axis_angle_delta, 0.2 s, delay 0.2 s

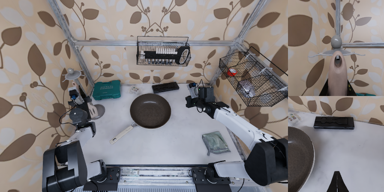R 415 -220 200, 74 20 -64, 27 -96 0, 0. L 370 440 350, 85 37 38, 42 -91 -5, 24. Camera -54 64 800, 63 1 -77, 1 -100 -1

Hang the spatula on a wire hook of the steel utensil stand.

right position: 0.0 0.0 0.0
left position: 0.5 0.3 -0.1; rotation: -0.87 0.02 -0.49 0.1; gripper: 0.0
